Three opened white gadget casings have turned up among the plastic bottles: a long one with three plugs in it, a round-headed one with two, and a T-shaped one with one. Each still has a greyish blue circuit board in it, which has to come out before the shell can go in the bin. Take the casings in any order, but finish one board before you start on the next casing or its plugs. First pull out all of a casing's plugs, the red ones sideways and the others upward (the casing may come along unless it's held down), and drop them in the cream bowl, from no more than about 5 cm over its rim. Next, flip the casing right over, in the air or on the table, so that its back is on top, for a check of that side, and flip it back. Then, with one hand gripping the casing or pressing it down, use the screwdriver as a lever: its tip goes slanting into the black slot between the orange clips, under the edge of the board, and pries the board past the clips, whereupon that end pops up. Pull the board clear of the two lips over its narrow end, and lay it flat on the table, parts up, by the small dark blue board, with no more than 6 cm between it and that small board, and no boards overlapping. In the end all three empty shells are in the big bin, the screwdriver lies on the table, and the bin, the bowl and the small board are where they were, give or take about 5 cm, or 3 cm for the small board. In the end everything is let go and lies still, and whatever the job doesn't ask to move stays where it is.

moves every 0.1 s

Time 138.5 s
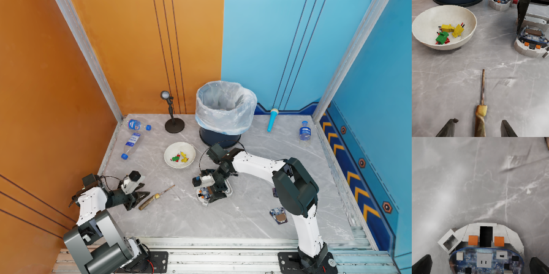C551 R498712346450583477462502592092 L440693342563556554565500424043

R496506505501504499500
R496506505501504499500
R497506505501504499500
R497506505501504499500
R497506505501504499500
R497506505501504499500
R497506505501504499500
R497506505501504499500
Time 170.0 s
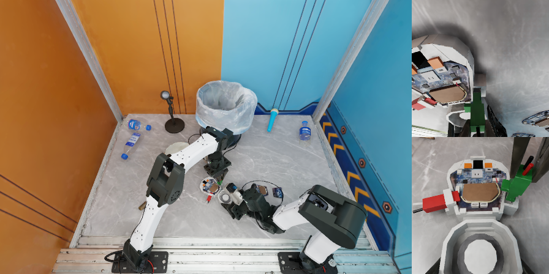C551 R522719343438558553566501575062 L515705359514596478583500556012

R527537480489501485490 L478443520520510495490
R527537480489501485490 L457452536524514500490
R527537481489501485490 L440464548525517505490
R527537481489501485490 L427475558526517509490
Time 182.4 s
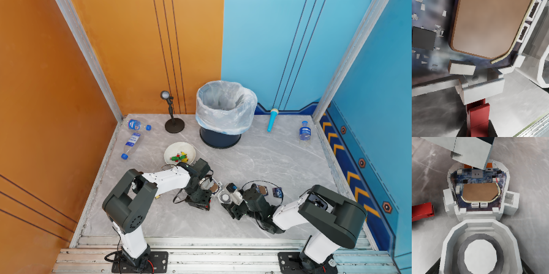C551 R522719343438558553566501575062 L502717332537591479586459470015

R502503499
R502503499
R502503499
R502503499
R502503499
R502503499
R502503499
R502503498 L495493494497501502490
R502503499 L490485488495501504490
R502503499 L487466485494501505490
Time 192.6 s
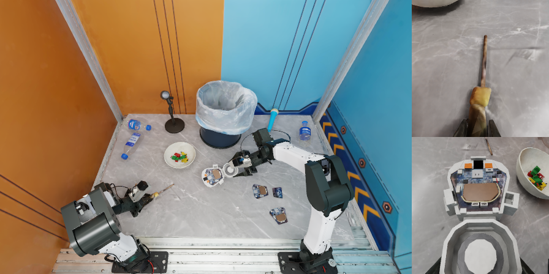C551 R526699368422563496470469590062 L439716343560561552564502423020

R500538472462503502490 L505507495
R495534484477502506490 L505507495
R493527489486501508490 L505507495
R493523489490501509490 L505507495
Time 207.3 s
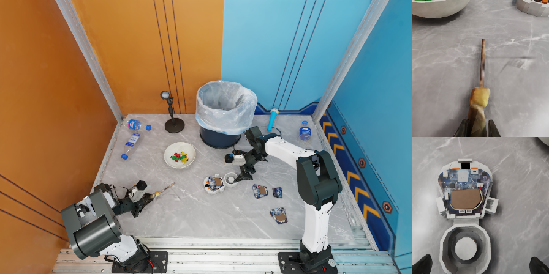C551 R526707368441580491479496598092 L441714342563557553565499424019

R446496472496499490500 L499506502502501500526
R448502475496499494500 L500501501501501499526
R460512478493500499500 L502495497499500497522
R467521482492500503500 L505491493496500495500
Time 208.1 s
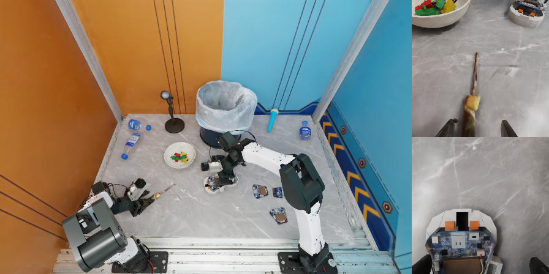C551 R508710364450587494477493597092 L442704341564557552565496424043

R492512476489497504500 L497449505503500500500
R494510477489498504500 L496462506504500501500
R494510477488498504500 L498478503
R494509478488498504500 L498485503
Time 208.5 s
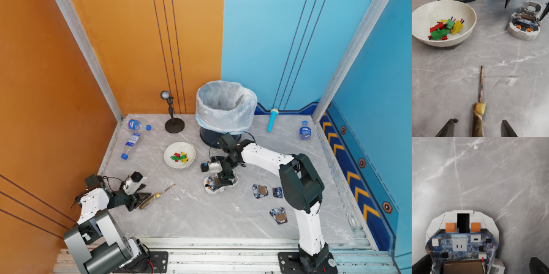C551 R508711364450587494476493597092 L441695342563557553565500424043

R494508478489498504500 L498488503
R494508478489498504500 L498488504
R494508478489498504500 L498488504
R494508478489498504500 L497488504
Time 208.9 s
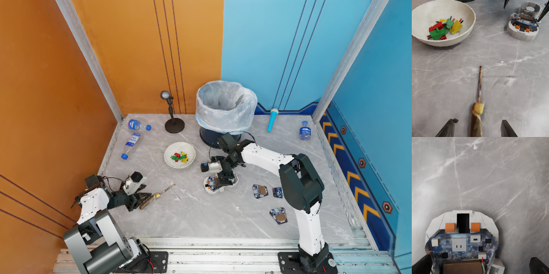C551 R508711364450587494477493597092 L441695342563557553565499424043

R494508478489497504500 L497488504
R493506479489497504500 L497488504
R493503483491498504500 L497488504503500500500
R494500485492498504500 L497488505503500501500
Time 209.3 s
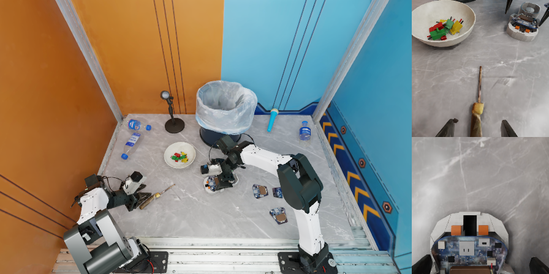C551 R508713362451587491476496597092 L441695342563557553565499424043

R494499486492498505500 L498490504503501501500
R494499486493498505500 L499492503
R494499486493498505500 L499492503
R494499487493498504500 L499492503
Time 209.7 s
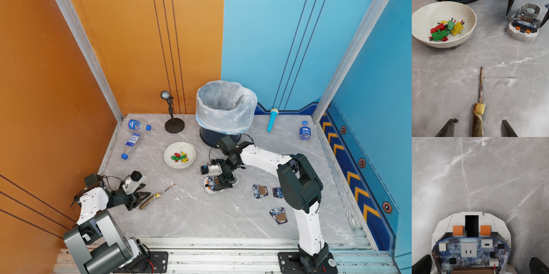C551 R508714361451587491477497597092 L441694342563557553565499424043

R493498488493498505500 L499493503
R493497488493498505500 L499493503
R493497488493498505500 L499493503
R493497488493498505500 L499493503
R493497488493498505500 L499493503
R493497488493498505500 L499493503
R494498489494498504500 L499494502
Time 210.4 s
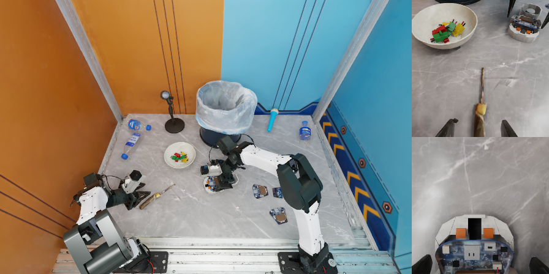C551 R507714360450586488476499597092 L441693343563557554565500424043

R495498491496498503500 L500496501
R497498494497499502500 L501497500
R498498496 L501498500
R499498497 L500498500
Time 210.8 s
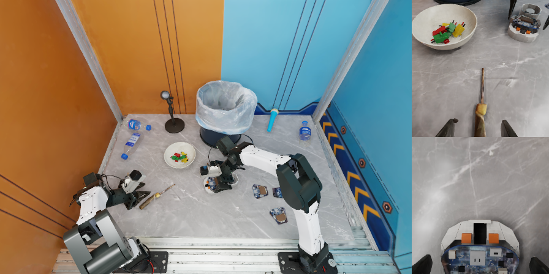C551 R506713359449585486475501597092 L441693343563557553565501424043

R499498498 L500497501
R499499498 L500498501
R499499499 L500498501
L500498501
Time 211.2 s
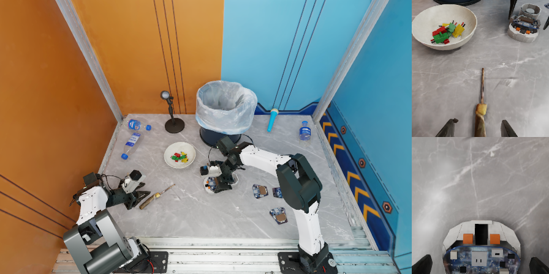C551 R506713358449585486475502597092 L441693343563557553564501423043

L500498501
R499499499499499501460 L500498501
R499499499500499501460 L500498501
R499499500500499501460 L500498501
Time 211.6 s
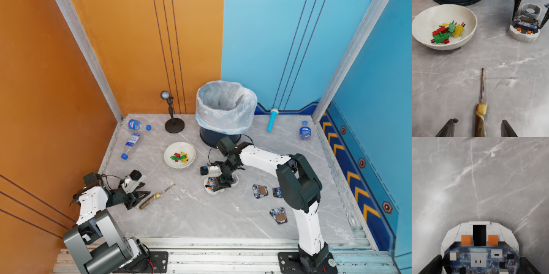C551 R506713358448584485475502597071 L441693343563557553564501423043

R499499500500500501460 L500498501
R499499500500500501460 L500498500
R499499500500500501460
hold
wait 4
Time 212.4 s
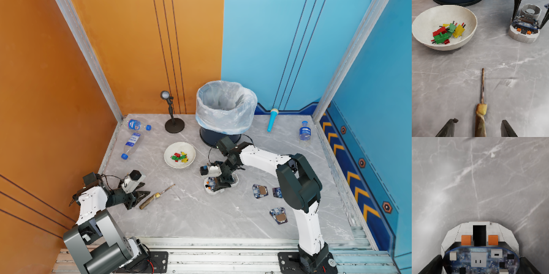C551 R506713358448584485475502597071 L440693343563556554564501424043

hold
hold
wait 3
R499499500
R497499499500501499490
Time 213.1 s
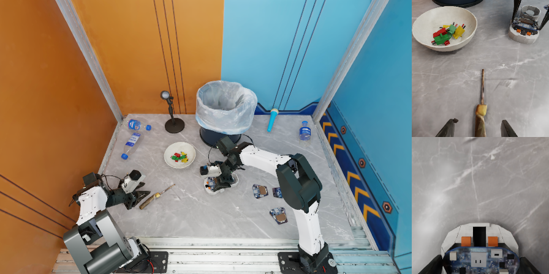C551 R506713358447584485475502597071 L441692343563556554564501424043

R492497497
R488495494499501499490
R487492491498500498490
R489488490498499497490
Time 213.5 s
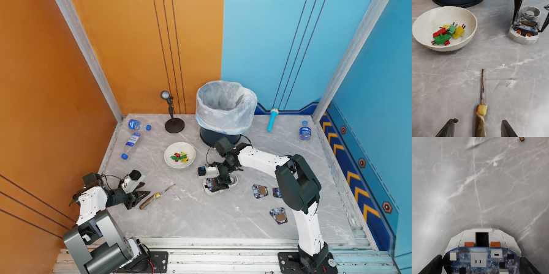C551 R503712356448584483475504597071 L441692343563556554564501424043

R494475493498499496490
R500464497498501496490
R506456505500505496490
R511452509502509497490
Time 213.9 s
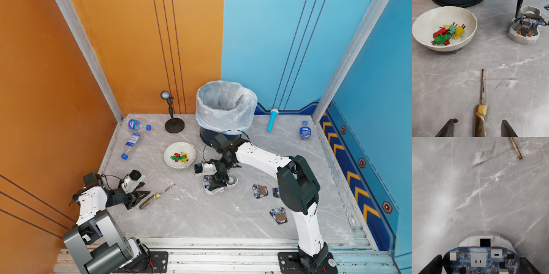C551 R501705355449584481476507597071 L441692343563556554564501424043

R532458517504519495490
R550462524506527495490
R573472528506535493490
R585483530504538491490
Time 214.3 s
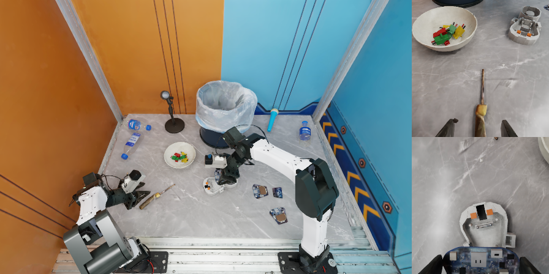C551 R516697359451587494501508600071 L441692343563556554564501424043

R588492529503539489490
R586495527503538488490
R586495525503538488490
R587494525504537489490
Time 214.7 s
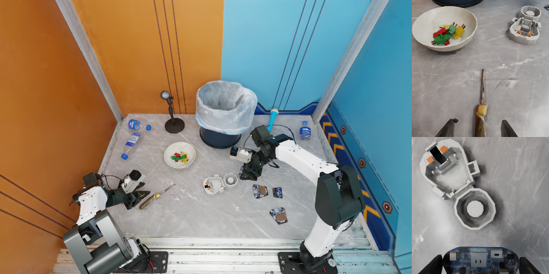C551 R543698365461592508539508592071 L441692343563556554564501424043

R584493526506535490490 L500500501500499500500
R581494527507533490490 L499501501
R568502527508524492490 L498503504497496501540
R557510527509516494490 L497506506494494502540
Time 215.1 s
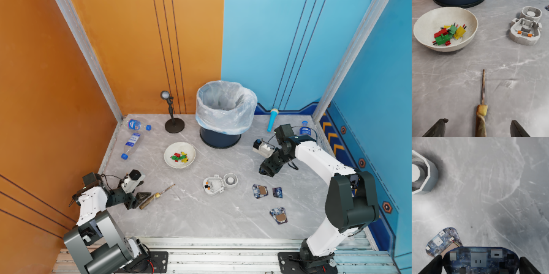C551 R567700371472594520566504575071 L440692343562556555566501425072

R545522522509508495490 L509508512490491508528
R537530519508503496490 L522510517486490514507
R529535515506501496490 L543511518485493521500
R523535513504500496490 L552513519484493524500
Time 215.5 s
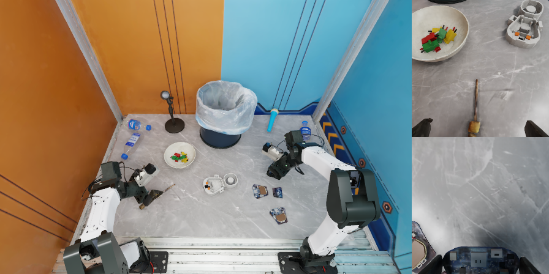C551 R577711373475594523571502570071 L454691346557568547561503421089

R515529510503500497490 L557515518483495526500
R510523508503500497490 L556511520485496529500
R508515506502500498490 L555506523487498530500
R507511504 L555506520488500531500
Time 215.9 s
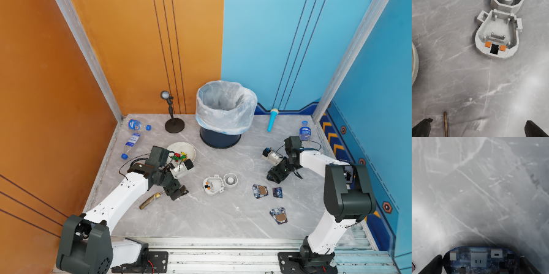C551 R579719373475594522572502570071 L480693349543586526549502413089

R507506503501500498514 L553507515487502532500
R507503502501500497513 L551507511486503533500
R507500499499499498512 L551505509485504533500
R507500495497500497500 L550503508485505533500
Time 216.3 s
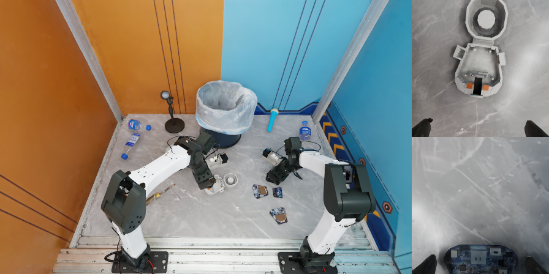C551 R579719373475594523571502570083 L505692355522597510538501407089

R507487490495500497500 L548507510488505529500
R507475487493500497500 L546513511491505526500
R507456490495500497500 L534526510494502520500
R507440497 L525535511497500515500
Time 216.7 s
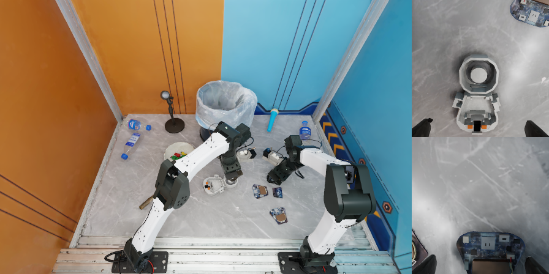C551 R579715370475596516571507570083 L528695362509600502530499405089

R507439506505500498500 L510537506497499512500
R507447509507500498500 L505532506499499510500
R507467506505500498500 L501521504501499508500
R507480505503500497500 L499514503502499506500
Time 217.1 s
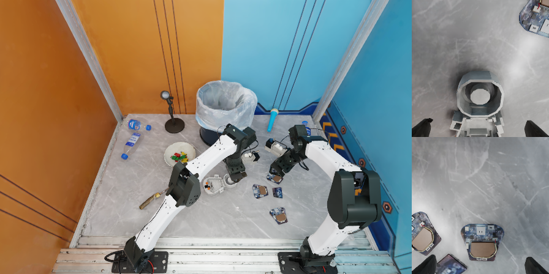C551 R579702373475595520571504570083 L531702364505600499530497405089

R507486504503500497500 L497510501503499506500
R507487505504500498500 L497510501503499506500
R507487505504500498500 L497510501503499506500
R507487505504500497500 L497510501503499506500
R506487505504500497500 L497510501503499506500
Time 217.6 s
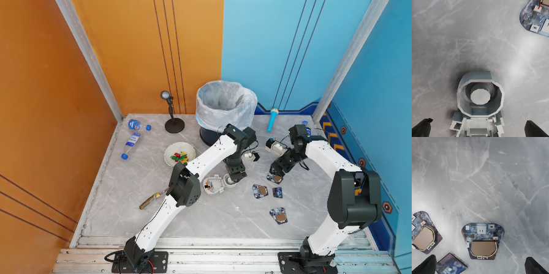C551 R579702372475595520571504570083 L531702365504600499530498405089

R507487505504500498500 L497510501503499506500
R507487505504500497500 L498509500502499505500
R507487505504500497500 L498508500501499504500
R507487505504500497500 L498507501
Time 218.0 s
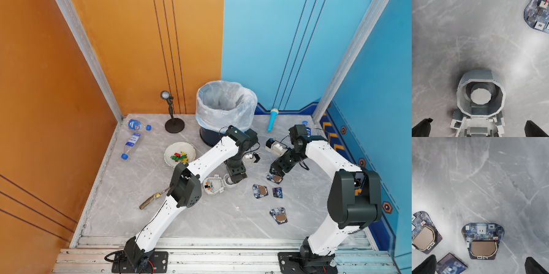C551 R579702372475595520571504570083 L531703364501600501531501405089

R507487505504500498500 L498507502
R507487505504500498500 L499506501
R506488505504500498500 L499506501
R505489505504500498500 L499506501
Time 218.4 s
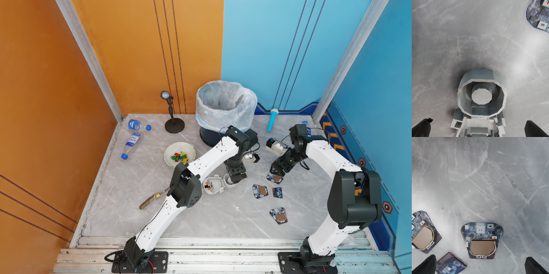C551 R579702373475595520571504570083 L530703364500600502531501405089

R505489504504500498500 L500505501
R505489504504500498500 L500505501
R505489505504500498500 L500505501
R505489505504500498500 L500505501
R505489504504500498500 L500504501
R505489504504500498500 L500504501
R505489504504500498500 L500504501
R505489504504500498500 L500504501
R505489505504500498500 L500504501
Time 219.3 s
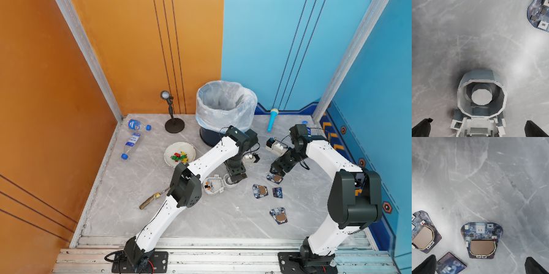C551 R579701373475595521571503570083 L530704364500600501531501405089

R505490504503500498500 L500504501
R504493503502500498500 L500504501
R504496502 L500504501
R503497501 L500504501
